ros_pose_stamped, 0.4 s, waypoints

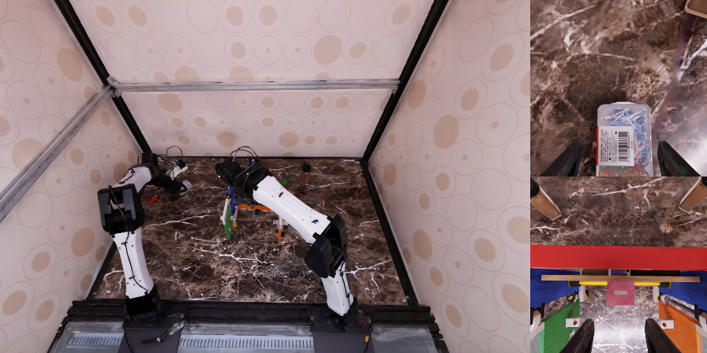R 340 -15 226, 50 -4 -87, -8 -100 0, 45. L 533 355 36, 41 -35 -84, -66 -75 -2, 70. Camera -121 -72 885, 64 2 -77, 2 -100 -1
right_pose: {position: {x: 0.3402, y: -0.0149, z: 0.2255}, orientation: {x: 0.965, y: -0.040, z: 0.259, w: 0.012}}
right_gripper: {position: 0.0453}
left_pose: {position: {x: 0.5332, y: 0.3553, z: 0.0359}, orientation: {x: 0.897, y: -0.342, z: 0.266, w: 0.091}}
left_gripper: {position: 0.0701}

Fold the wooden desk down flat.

right_pose: {position: {x: 0.3398, y: -0.0155, z: 0.2271}, orientation: {x: 0.965, y: -0.041, z: 0.259, w: 0.011}}
right_gripper: {position: 0.0456}
left_pose: {position: {x: 0.5338, y: 0.3516, z: 0.0177}, orientation: {x: 0.899, y: -0.340, z: 0.257, w: 0.100}}
left_gripper: {position: 0.0709}
